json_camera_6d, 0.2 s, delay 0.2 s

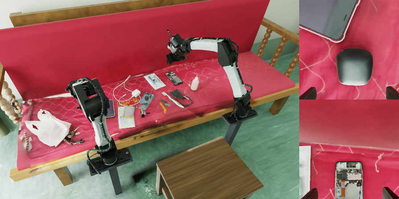R 163 -271 1434, -25 24 94, 90 -31 32, 77. L -311 100 1134, 13 63 76, 59 57 -57, 83. Camera 925, 0 -72 -69
{"right": {"position": [0.163, -0.271, 1.434], "rotation": [-0.369, -0.919, 0.137, 0.896, -0.313, 0.316], "gripper": 0.077}, "left": {"position": [-0.311, 0.100, 1.134], "rotation": [0.796, -0.524, 0.301, 0.591, 0.571, -0.570], "gripper": 0.083}}

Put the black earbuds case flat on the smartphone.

{"right": {"position": [0.163, -0.269, 1.436], "rotation": [-0.373, -0.917, 0.141, 0.895, -0.315, 0.316], "gripper": 0.077}, "left": {"position": [-0.309, 0.103, 1.132], "rotation": [0.795, -0.528, 0.299, 0.590, 0.559, -0.583], "gripper": 0.082}}
